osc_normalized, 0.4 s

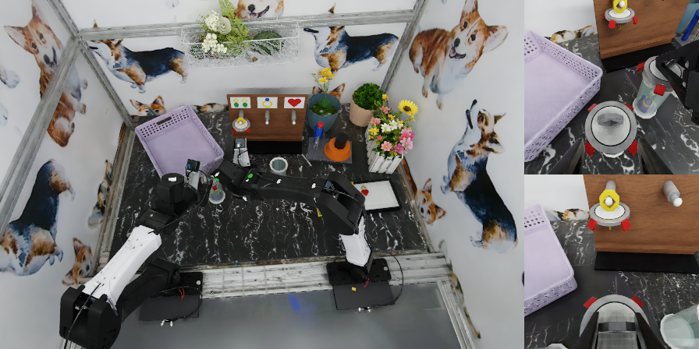R 358 51 170, 87 0 -50, -2 -100 -2, 30. L 284 180 182, 79 -36 -49, -41 -91 0, 47. Camera -197 1 977, 52 -1 -85, -6 -100 -2

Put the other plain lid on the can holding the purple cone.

[0.001, 0.006, -0.047, -0.014, 0.002, 0.000, 0.61, 0.000, 0.000, 0.002, 0.000, 0.000, 0.000, -0.04]
